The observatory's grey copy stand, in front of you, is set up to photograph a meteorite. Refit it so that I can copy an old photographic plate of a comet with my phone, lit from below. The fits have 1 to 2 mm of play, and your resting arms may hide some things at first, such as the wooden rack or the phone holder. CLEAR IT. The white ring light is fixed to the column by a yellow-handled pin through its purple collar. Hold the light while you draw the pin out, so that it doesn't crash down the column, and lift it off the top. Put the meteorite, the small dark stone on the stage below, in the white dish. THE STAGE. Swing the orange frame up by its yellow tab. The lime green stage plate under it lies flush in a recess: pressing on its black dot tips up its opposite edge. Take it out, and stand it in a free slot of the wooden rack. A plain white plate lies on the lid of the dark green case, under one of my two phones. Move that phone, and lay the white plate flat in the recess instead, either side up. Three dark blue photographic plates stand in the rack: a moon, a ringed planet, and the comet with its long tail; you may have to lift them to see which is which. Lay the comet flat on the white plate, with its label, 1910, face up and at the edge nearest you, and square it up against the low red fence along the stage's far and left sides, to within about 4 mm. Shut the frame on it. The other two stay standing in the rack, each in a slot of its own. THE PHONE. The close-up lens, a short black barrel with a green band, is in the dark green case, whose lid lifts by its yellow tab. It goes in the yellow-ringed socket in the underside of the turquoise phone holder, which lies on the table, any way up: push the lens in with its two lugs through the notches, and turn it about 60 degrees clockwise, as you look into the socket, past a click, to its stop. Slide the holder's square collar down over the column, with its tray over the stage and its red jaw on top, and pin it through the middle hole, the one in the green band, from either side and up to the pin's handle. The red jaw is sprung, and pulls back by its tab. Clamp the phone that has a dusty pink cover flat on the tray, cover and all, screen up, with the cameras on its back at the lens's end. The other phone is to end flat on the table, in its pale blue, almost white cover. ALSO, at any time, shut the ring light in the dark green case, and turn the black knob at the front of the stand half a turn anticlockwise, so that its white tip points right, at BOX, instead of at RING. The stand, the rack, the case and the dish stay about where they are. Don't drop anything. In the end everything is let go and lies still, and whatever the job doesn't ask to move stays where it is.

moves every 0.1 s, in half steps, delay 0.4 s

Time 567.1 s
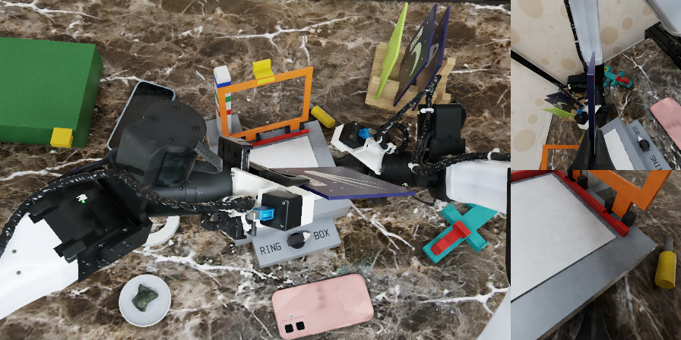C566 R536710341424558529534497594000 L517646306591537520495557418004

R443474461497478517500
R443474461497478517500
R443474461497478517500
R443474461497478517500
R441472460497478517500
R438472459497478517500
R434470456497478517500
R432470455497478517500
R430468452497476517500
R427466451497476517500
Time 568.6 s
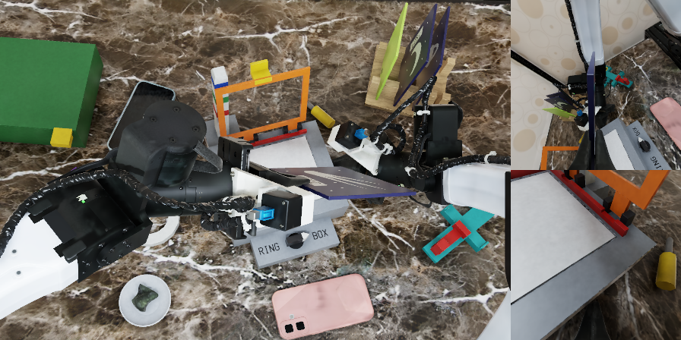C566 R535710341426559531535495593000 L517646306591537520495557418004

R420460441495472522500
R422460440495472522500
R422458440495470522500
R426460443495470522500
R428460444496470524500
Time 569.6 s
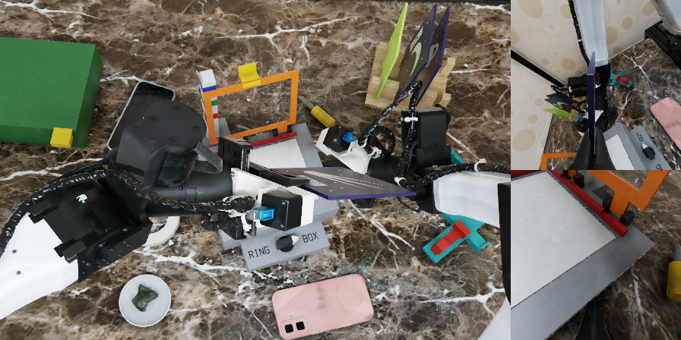C566 R531710340427560532537495593000 L517646306591537520495557418004

R434462445496470524500
R434460445496470524500
R435462447496470524500
R433462444496470524500
R432460442496470524500
R431462440496470524500
R428462439495470522500
R427462435495468522500
R426462434495468522500
R428462435494468525500
R429462436494468525500
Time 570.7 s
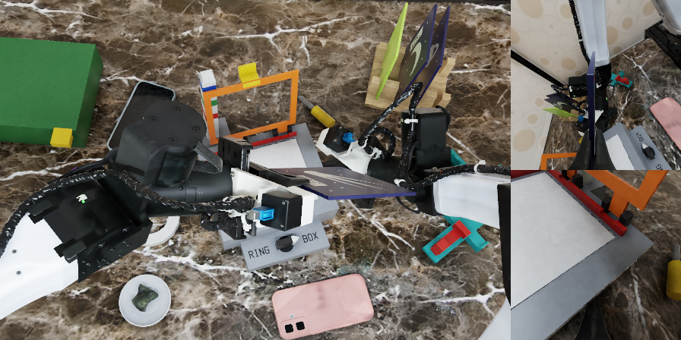C566 R531710340427560533538494592000 L517646306591537520495557418004

R438466445494468525500
R445468451494468525500
R455472457494468525500
R464476466494468525500
R472478474494468525500
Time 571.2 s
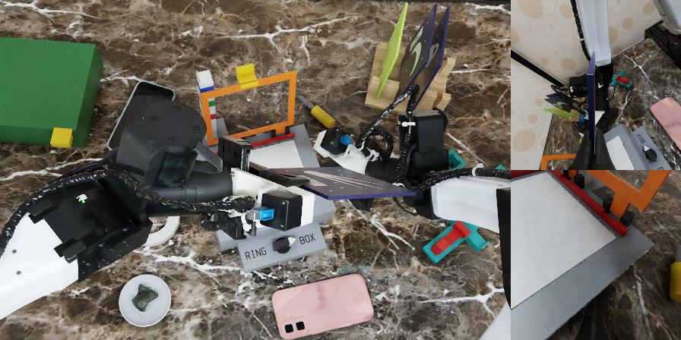C566 R530710339428560534538494592000 L517646306591537520495557418004

R480482481494470525500
R491482486494476520500
R503482492495480518500
R516470492498484514500
R528458498501488511500
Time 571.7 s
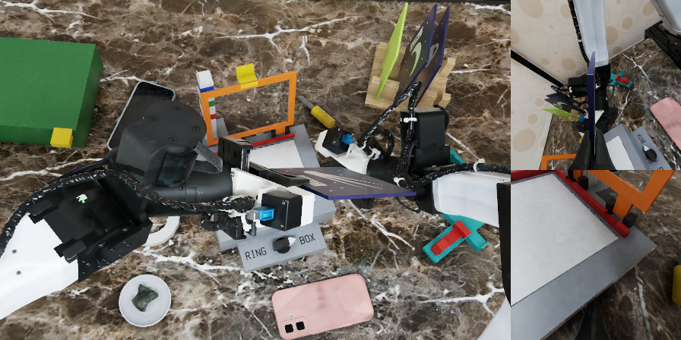C566 R530710339425559530534496594000 L517646306591537520495557418004

R536450501504492509500
R540444505508494507500
R527448505510494506500
R512452506512494506500
R502458508512496506500
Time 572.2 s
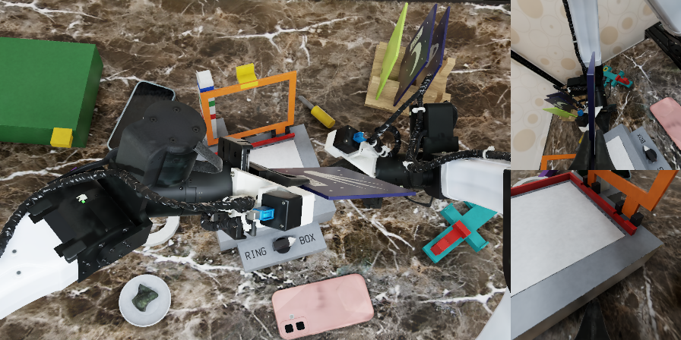C566 R533709337419555520526503597000 L517646306591537520495557418004

R501462511512496506500
R502462513513498505500
R501460515513498505500
R501464515513498505500
R499476512508498503500
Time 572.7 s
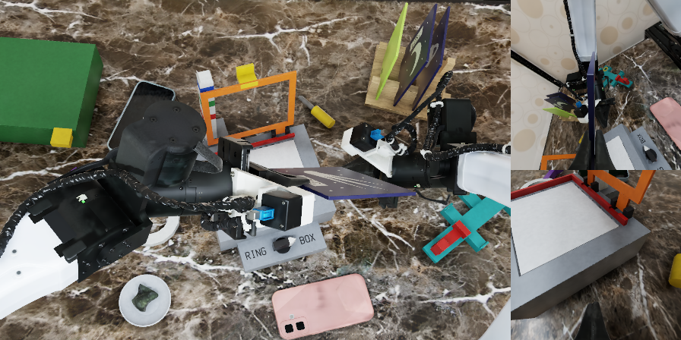C566 R537707336419555518525505597000 L517646306591537520495557418004

R500492504
hold
R502504499
R502504499
hold
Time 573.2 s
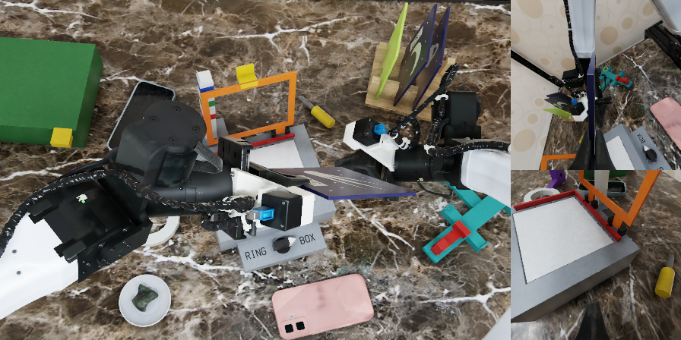C566 R537701338417552520523500597000 L517646306591537520495557418004

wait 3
R500478491500492504500 L500510504504486509496
R500454482500482509500 L501522506508472516496
R498432477502472514500 L499536512513456527496
R496420469502468517500 L496544511517444534496
R493428457500468518500 L488548521520432541496
R492440451494468516500 L480552532521424543496
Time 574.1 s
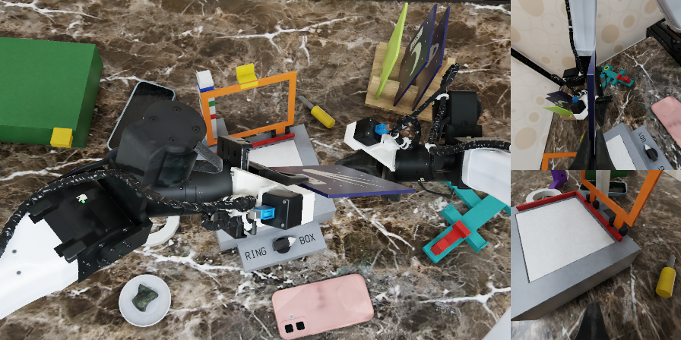C566 R537700337417552518522500598000 L517646307590538523496558418004

R492456451491472513500 L477554540524420546496
R493466457488478512500 L476546543526418545496
R493490463485486510500 L473534542530418543496
R497504470486492507500 L470528539532418542496
R497510479487494504500 L466526534533418542496
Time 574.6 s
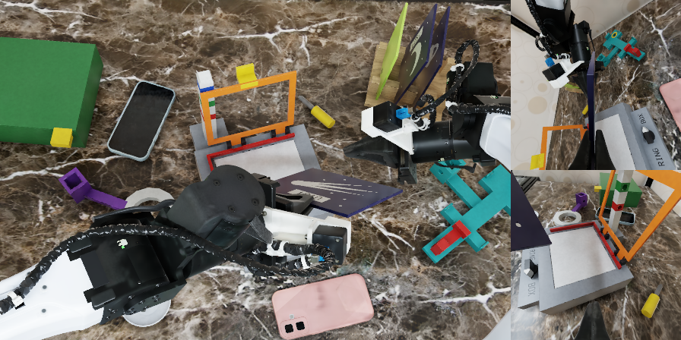C566 R537685336411544507505494600000 L519657305569553550504566425004

R498512487488498503500 L461528530532418544496
R498512492488498503500 L457532525533420546496
R497512495490500503500 L453534523535422550496
R496510491488498503500 L441532530534434543496
R497506495494500501500 L433532537530450539496
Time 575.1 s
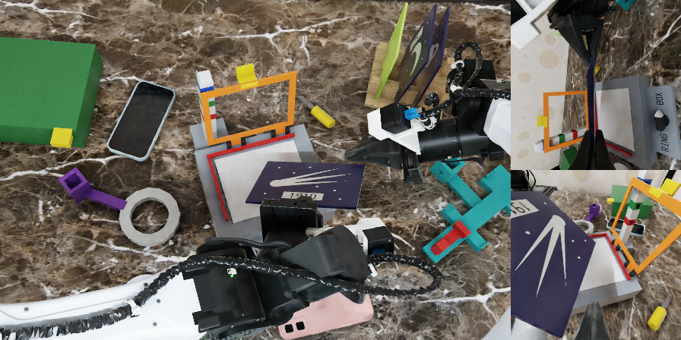C566 R536681332409541500497495600000 L520668309525558578513578438004

R498502496 L431526537524470531496
L447516546521482521496
L461516548518492514496
L470528543516496515496
L483514528513500514496
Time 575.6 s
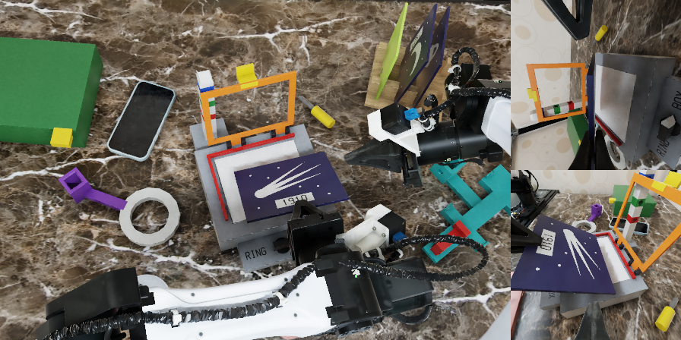C566 R537682331408540498497499600000 L518681313482550585517586452004

L493494517512502512496
L495492509510502511496
L491492504508500512496
L488492503507500514496
L486492502507500514496
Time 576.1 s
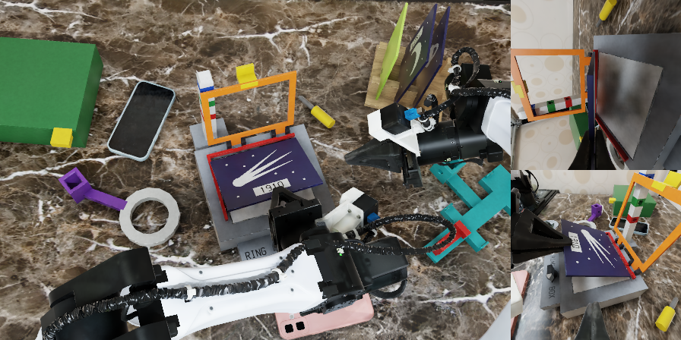C566 R537682331408540498497499600000 L513686320475545586516589457004

L487492502507500514496
L489494501506500513496
L491498500503500510496
L496502500501500506496
L497504499
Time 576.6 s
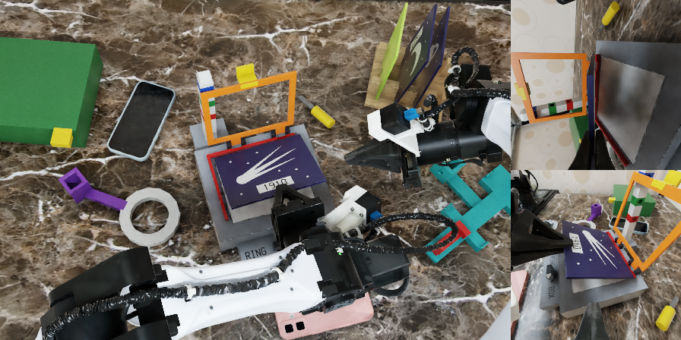C566 R537683331408540498498499600000 L513686321476544587517590459004

L500506500
L502504499
hold
hold
hold
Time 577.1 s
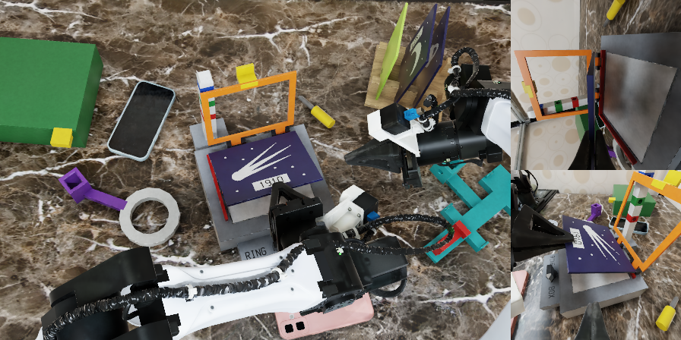C566 R537683331408540498498499600000 L512685321474541587512591461004

hold
L506506499
L510512497
L512518497501502497496
L514520498
L513516500502500495496
L509518500
L504514500
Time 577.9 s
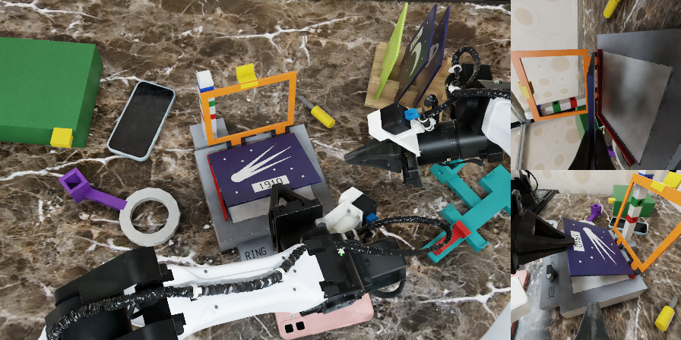C566 R537682331408540498498499600000 L512687321473541587510591461004

L503510501
L499510503
L497510504
L497508504
L495506507499500494496
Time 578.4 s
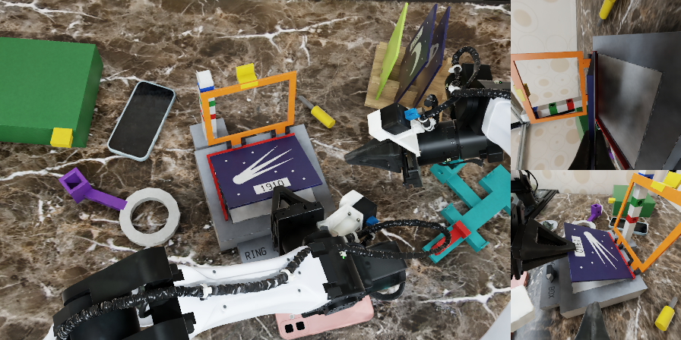C566 R537682331408540498498499600000 L512689322473540588510592462004

L496504506498500492496
L496502506497500490496
L497500508495498489496
L497498508494498487496
L497498508494496487496
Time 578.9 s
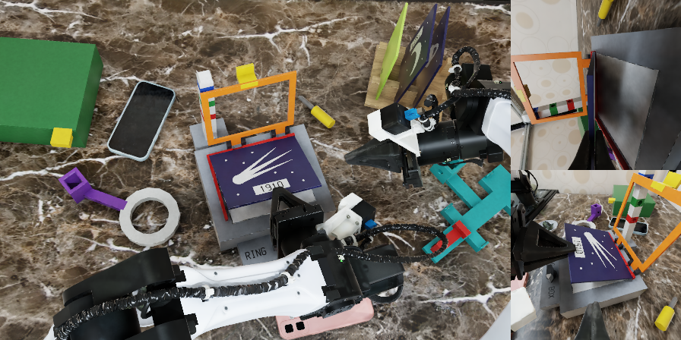C566 R537682331408540498498499600000 L512690321473537589507593463004

L497498508494496487496
L497498508494496487496
L497498508494496487496
L499500507497498488496
L498504505498498492496
L500508504499498494496
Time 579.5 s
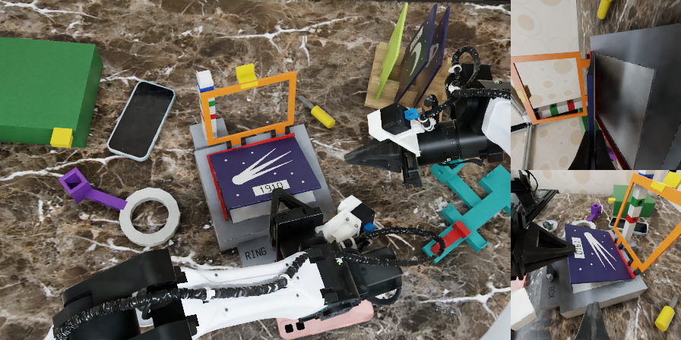C566 R537682331408540498498499600000 L512690321474537589506593463004

L500508504
L500508504
L500504504
L500498504
L503494501
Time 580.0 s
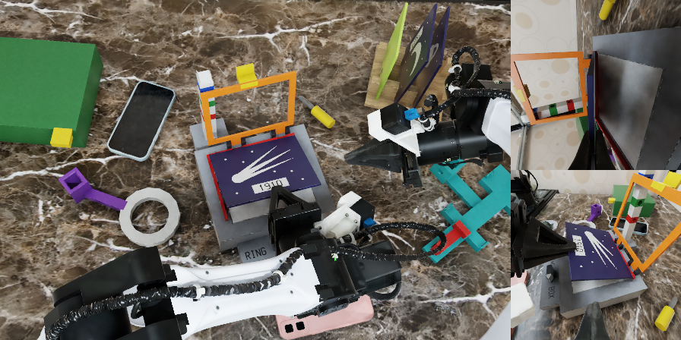C566 R537682331408540498498499600000 L512689322475539588509592462004

L504490500
L511490495
L517492490
L519498489
L517508485
L513520485502502508496
L510526484503502512496
L511522486503504512496
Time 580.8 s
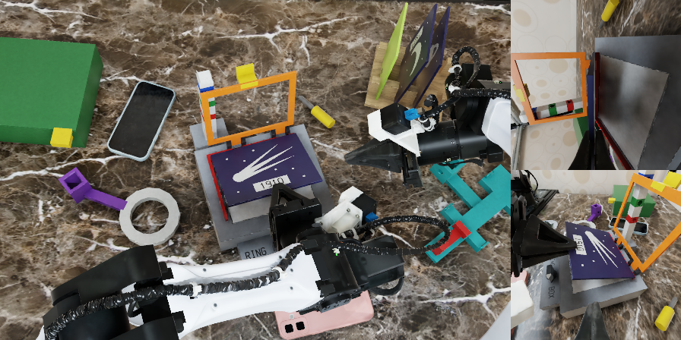C566 R537682331408540498498499600000 L513688322475542587514591461004

L511514486503504512496
L511512486503504512496
L511512486503504512496
L511512486503504512496
L511512486503504512496
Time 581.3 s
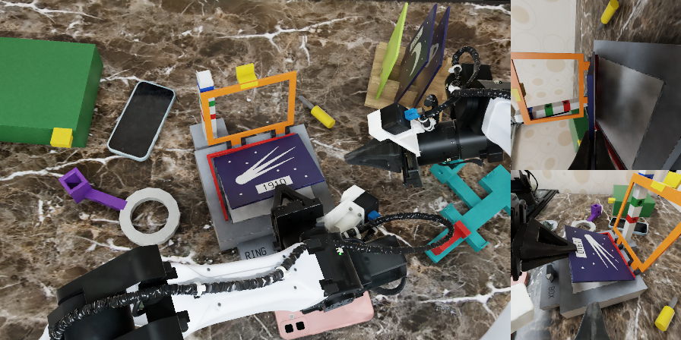C566 R537682331408540498498499600000 L513689322475543587517590461004

L506510490503504510496
L505506491503502505496
L504502494
L504500494
L503500496
hold
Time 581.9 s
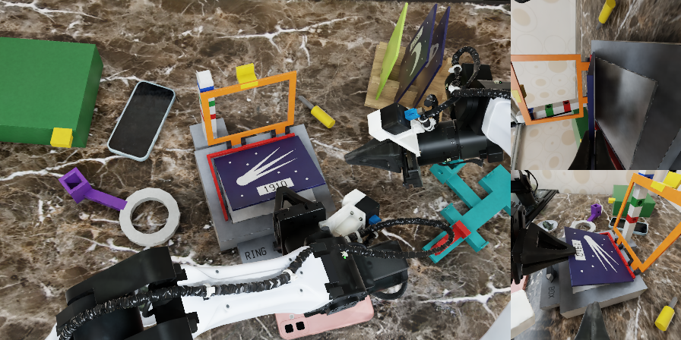C566 R537682331408540498498499600000 L514690322474540588513591462004

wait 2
L501498502
L499498503
L495498504
L494498505
L490498507
L488498508
L486498509
L486496509
L486496507
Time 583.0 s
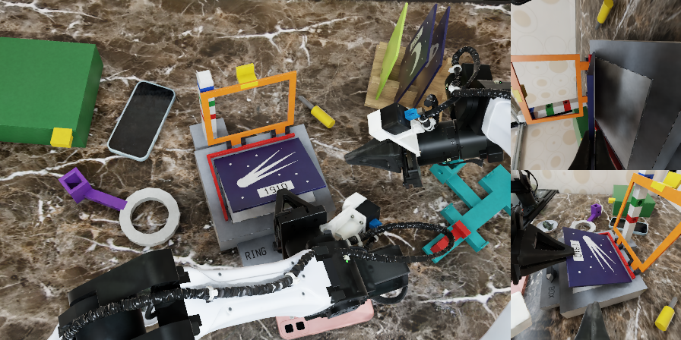C566 R537682331408540498498499600000 L514690321474540588512592462004

L487494506
L487494506
L487494506493500499496
L487494504494500501496
L488494503
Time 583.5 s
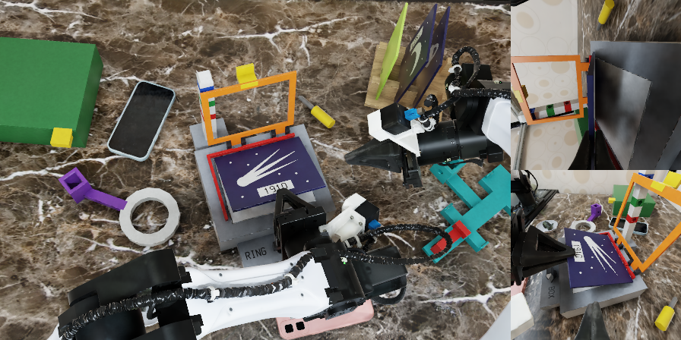C566 R537682331408540498498499600000 L514691321474538589511593464004

L491496504
L491498504
L493498503
L494500505
L495500504
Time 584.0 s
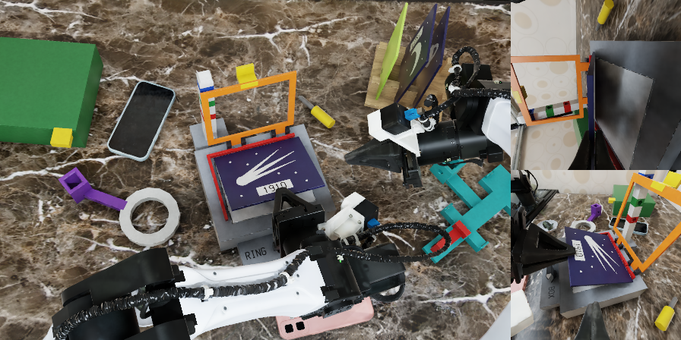C566 R537682331408540498498499600000 L514690322475540588512592462004

L495500504
L495500504
L495500504
L493500503
L493500503
L493500503
L493500503
L495500503500500500514
L496500502
hold
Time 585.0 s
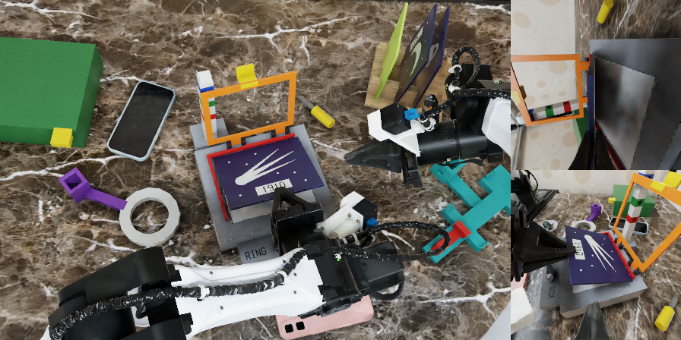C566 R537682331408540498498499600000 L513690322475541588512591461004

L513490494503502496491
L518488487503504496491
L517488490503504496495
L515490490503504496500
L511490495
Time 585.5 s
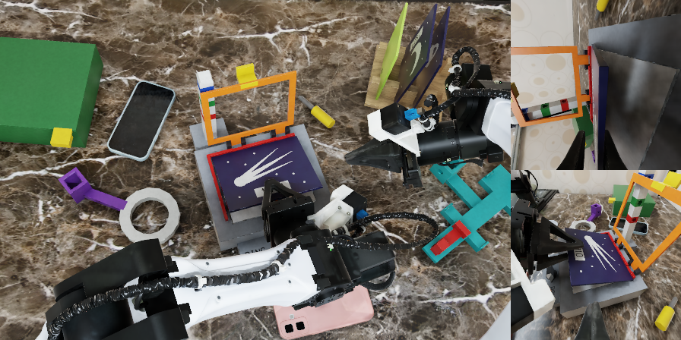C566 R537682331408540498498499600000 L510692324472541587511591460015

L509490500
L504490503
L504490503
L501500502499500498500
L502508499494500496500
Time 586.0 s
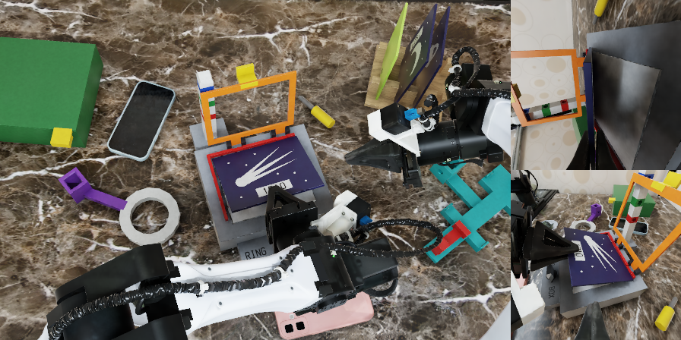C566 R537682331408540498498499600000 L511692322474541587511591460006

L501516497488500497509
L502524495481500493509
L502532495477500493510
L502538495474500492505
L500540496474500492500
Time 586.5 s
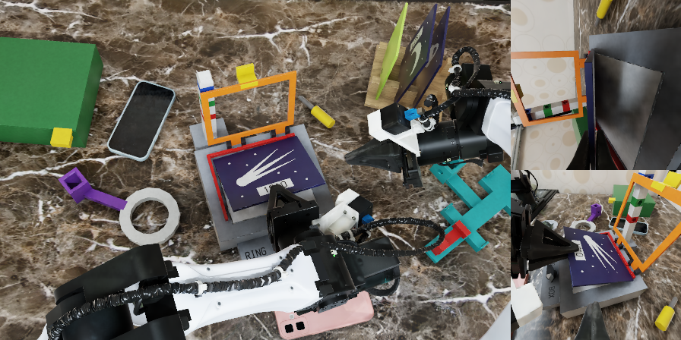C566 R537682331408540498498499600000 L512691322474542587512591460007

L497540499474500492500
L496532502480500496500
L495524503486500498500
L495518503491500500500
L495514503493500499500
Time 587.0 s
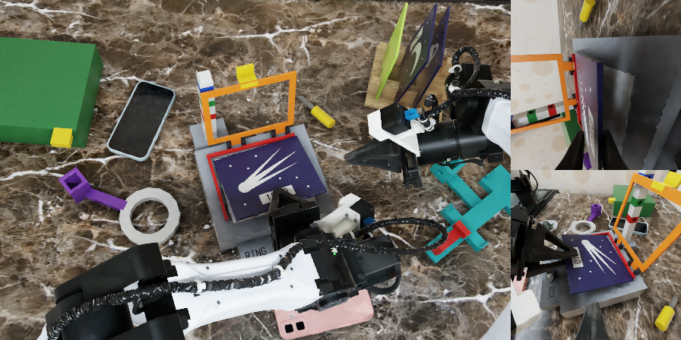C566 R537682331408540498498499600000 L513695321477552582515585450018

L495514503494500501500
L495512503
L492510502
L494510501
L496508500
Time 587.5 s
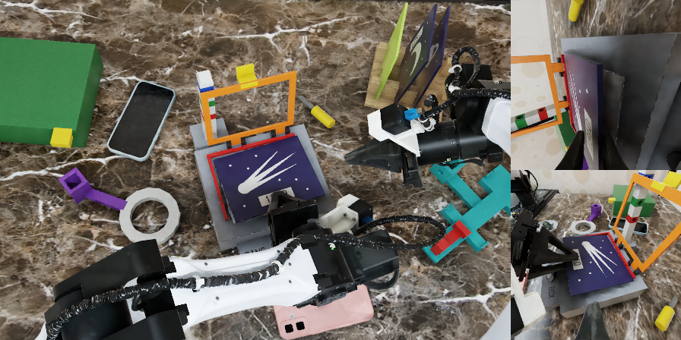C566 R537682331408540498498499600000 L513697321478557579516582446018

L497506499
L497504499
L497504499
L497504499
hold
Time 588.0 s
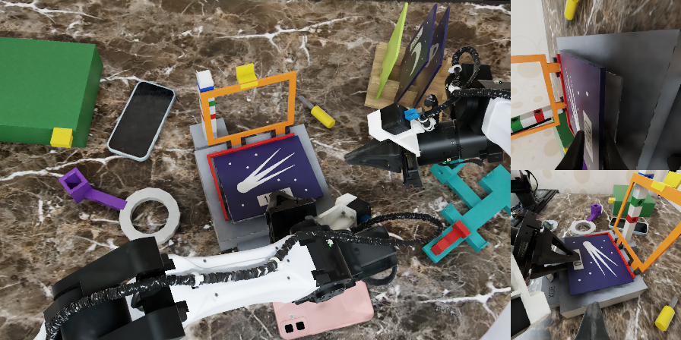C566 R537682331408540498498499600000 L513698321478558578516581444018

hold
hold
L497500499
hold
L497500499
L497500499
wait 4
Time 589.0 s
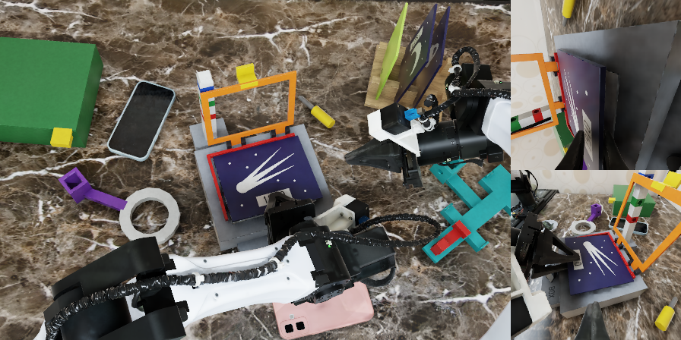C566 R537682331408540498498499600000 L512699321477558578516581444018

L499494494
L503492488
L506490480
L509488473
L511484468
L515480466
L516480477
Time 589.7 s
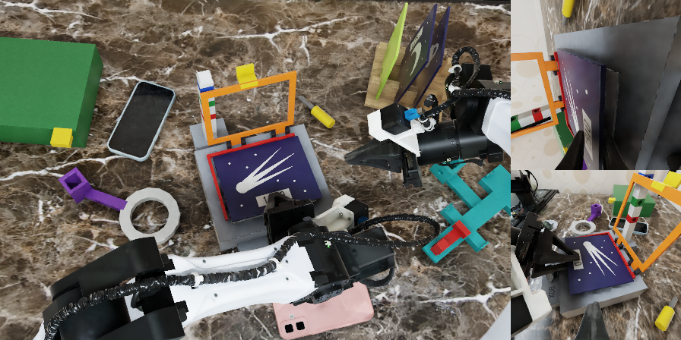C566 R537682331408540498498499600000 L512699321477558578516581444018

L512484488
L508488494
L506490495
L507490497
L509490496
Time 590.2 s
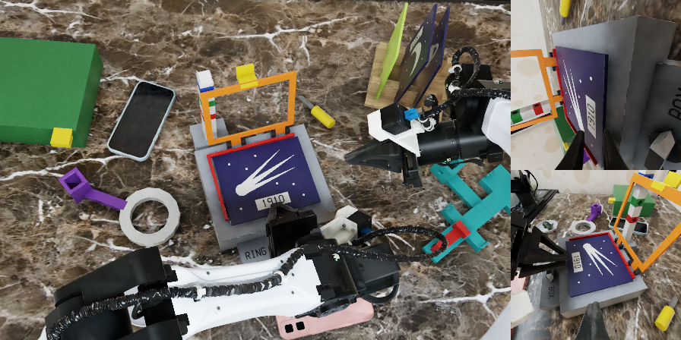C566 R537682331408540498498499600000 L512698316477559578515581443018

L509490496
L507494497
hold
hold
hold
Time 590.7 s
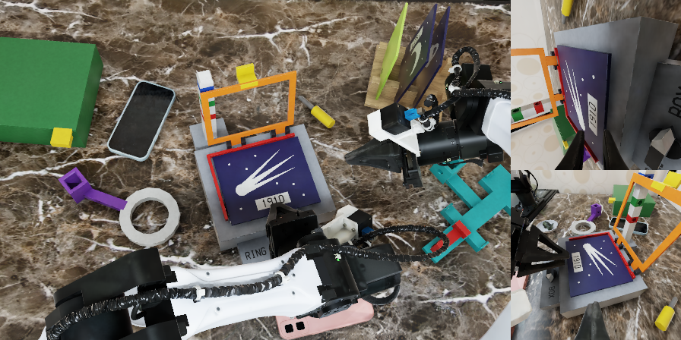C566 R537682331408540498498499600000 L513697316477559578516581444018

hold
L501482497
L502466490
R496504497496506487540 L470450499500492487500
R490510494493512472540 L436442506499484476500
R484512490489520454536 L392450521500476462500
R479512493489526441512 L375466536496470451500
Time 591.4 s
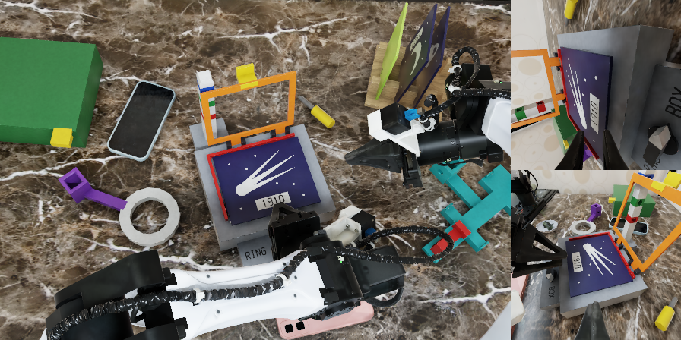C566 R537682331408540498498499600000 L513695315477558578517581444018

R481520498487532431506 L370492543495468444529
R486530502484538426500 L382508541495470440529
R491536504482544422500 L393516541496472437516
R495534504483546419500 L399518540496474437500
R500524509488548419500 L401520543497476435500
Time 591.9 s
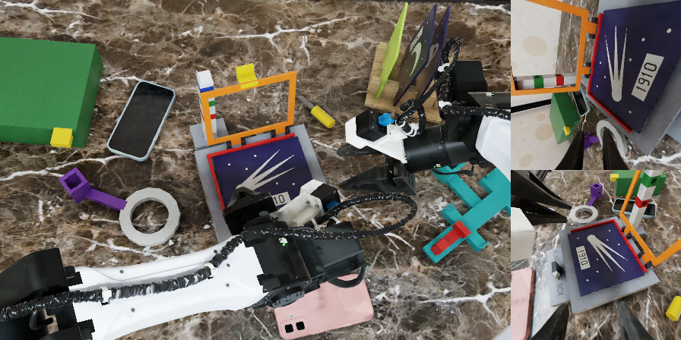C566 R533683327419559500503504600049 L495683318477560577537578449025

R502514513492548419500 L404522544500478436500
R503524507490548418500 L405524543500480436500
R505540502487548418500 L409526546501484437500
R512554501488540435500 L413528546504486438500
R518556505494532452500 L418530546504490440500
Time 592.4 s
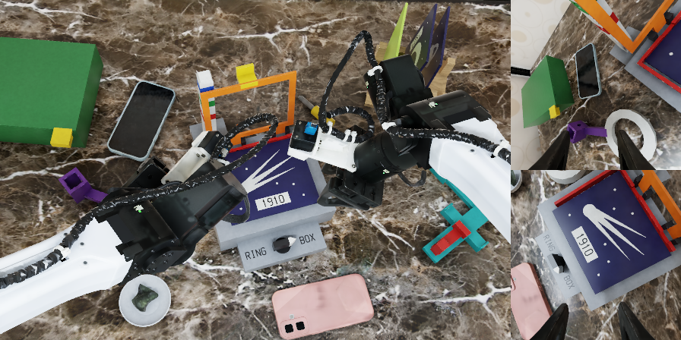C566 R527687322456590502524509597050 L466683326480567571572559464047

R522538509500522471500 L434530543504494445500
R512520516504514485500 L445528542506498448500
R502510514505508493500 L463526538509502454500
R497510512505504496500 L470528534510504460500
R496510511 L483530528509508467500
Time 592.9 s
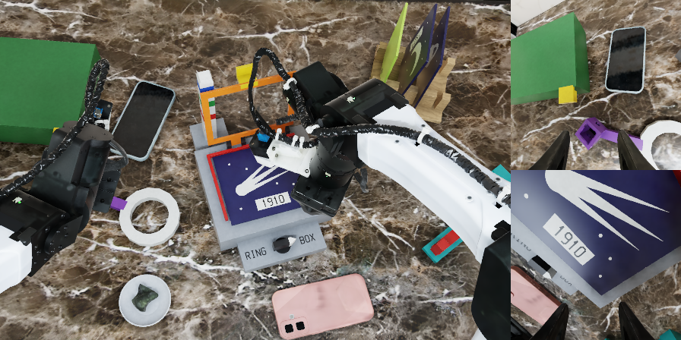C566 R526694321494600499544503590050 L438688333486573567594530487047

R494510512 L488530526507510472500
R494510510 L503522521506512480500
R494506510 L514514515505514487500
R493502508 L520510510505514491500
R495498507 L518510509504512494500
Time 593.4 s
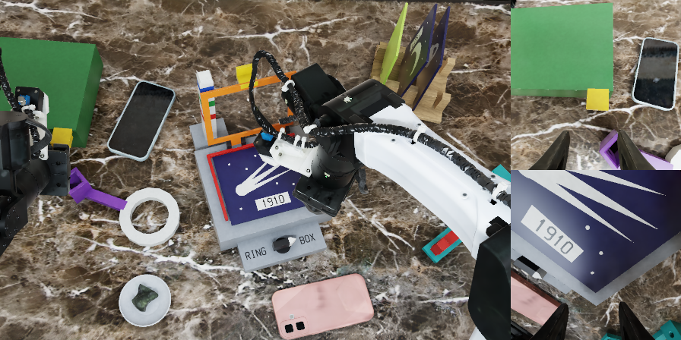C566 R528695321498600500548500588050 L424692338495573568600508499047

R496496506 L515510508505510496500
R497498504 L514510506505510496500
L512510506503508496500
L508508503501506497500
L502502504
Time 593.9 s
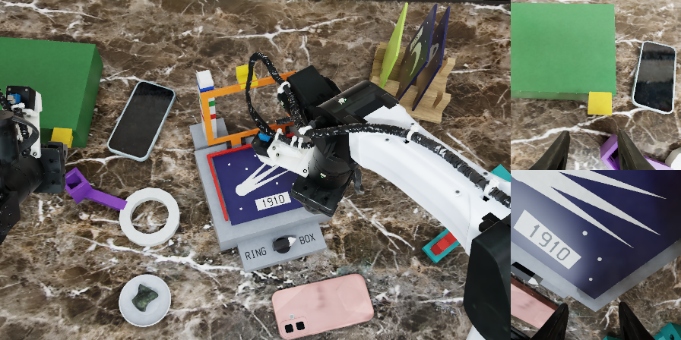C566 R527696322499600501548500588050 L423693339500572569600502498047

hold
hold
hold
hold
R502506499
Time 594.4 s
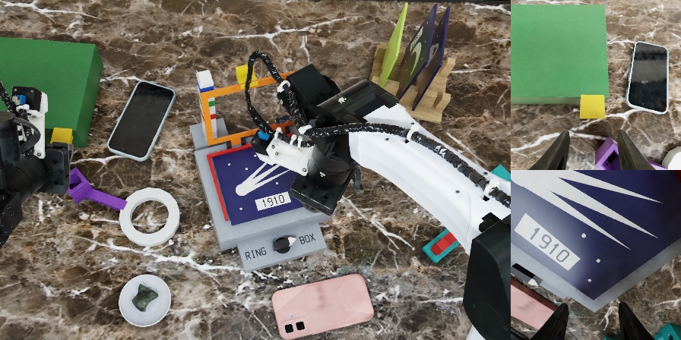C566 R527696322499600501548499588050 L425694340505571570600500493047

R500512500
R502520499
R504528498
R505530496
R507532492
R507524492
R507518492
